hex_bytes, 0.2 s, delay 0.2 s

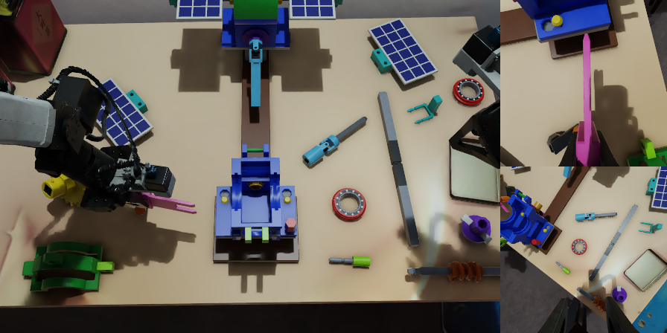R 270 550 292, -38 88 29, 80 16 58, 36. L -183 757 286, 48 87 -9, -20 1 -98, 16. Camera 856, -1 91 41, 100 1 0

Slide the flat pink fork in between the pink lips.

8008008008008008009E786075F7E584781D788FFF
